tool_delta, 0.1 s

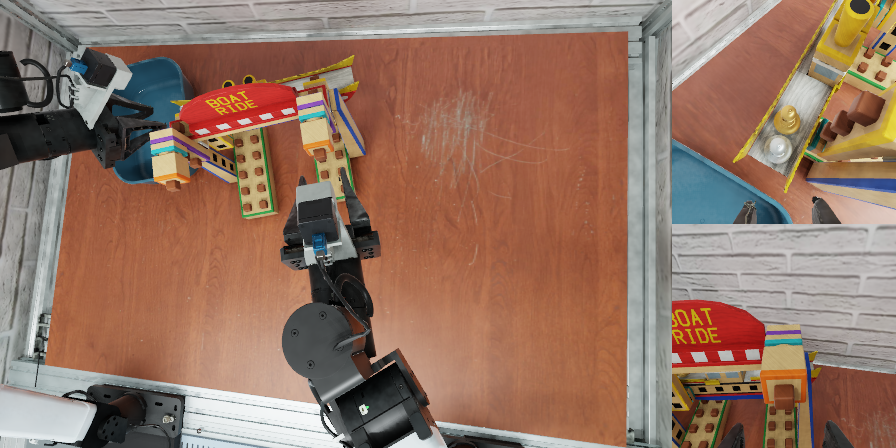R -84 413 87, -17 17 97, 98 7 16, 44. L -370 498 214, 53 74 41, 63 -3 -77, 29. Camera 696, -16 98 10, 99 17 0

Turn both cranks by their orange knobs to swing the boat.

R500500500500500500501 L511502480501504503501
